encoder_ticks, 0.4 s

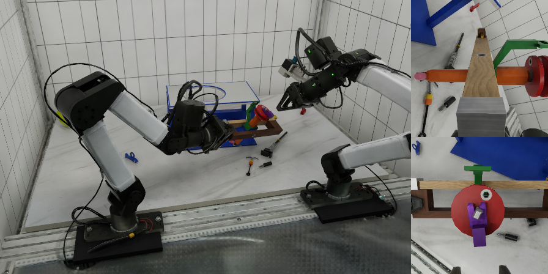R joints 27 36 53 -61 -14 9, 156 -180 231, 50 53 -69, 48 -83 -28, 27. L joints -63 71 21 35 -5 -61, 177 -24 157, 50 -83 -26, -31 -45 84, 24. Camera -759 259 685, 85 -19 -49, -22 -98 0
2358,2462,2645,1354,1891,2153,27,1329,2858,2291,2448,1993,1355,24

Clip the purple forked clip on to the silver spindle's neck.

2357,2464,2650,1352,1885,2149,28,1330,2853,2293,2447,1996,1347,0
